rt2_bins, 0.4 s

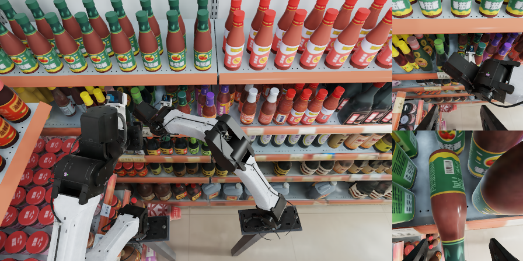R 392 122 84, 61 -7 -79, -17 -98 -5, 72. L 208 191 351, 82 -11 -56, -12 -99 2, 51. Camera -172 25 881, 55 -2 -84, -7 -100 -2

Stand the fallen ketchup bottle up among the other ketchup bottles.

0 141 139 122 118 132 138 58 124 133 132 129 132 128 119
